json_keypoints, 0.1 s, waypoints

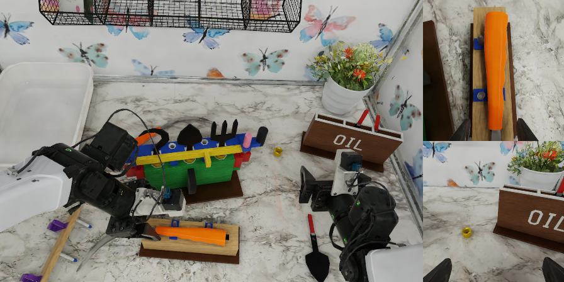R 366 -307 95, 96 4 -26, 4 -100 1, 96. L 246 62 89, -8 -58 -81, -99 14 -1, 49. Camera 1 -4 698, 59 -7 -80, -3 -100 6
{"right": {"points": [249.8, -310.9, 126.7, 363.3, -248.7, 94.9, 367.8, -364.4, 95.5]}, "left": {"points": [255.0, 131.1, 186.7, 211.8, 66.7, 88.9, 279.9, 57.1, 89.3]}}

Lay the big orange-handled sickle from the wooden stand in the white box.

{"left": {"points": [253.3, 126.5, 172.9, 209.8, 61.1, 75.9, 277.5, 52.5, 75.4]}}
